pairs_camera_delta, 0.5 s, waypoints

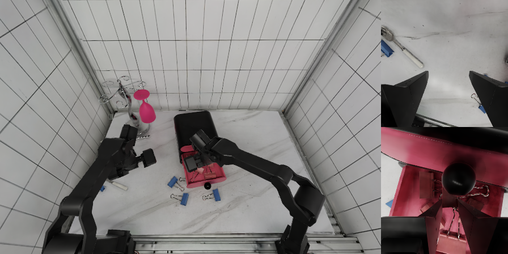R 53 149 770, -18 27 95, 91 -31 26, 20. L -234 179 717, -4 48 88, 92 -33 22, 67. Camera 802, 0 -64 -77

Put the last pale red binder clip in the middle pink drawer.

R: position x=-1 y=+6 z=+10 rotation rx=-0.6 ry=+0.1 rz=-0.7 grip=+15 | L: position x=+0 y=+0 z=+0 grip=+1
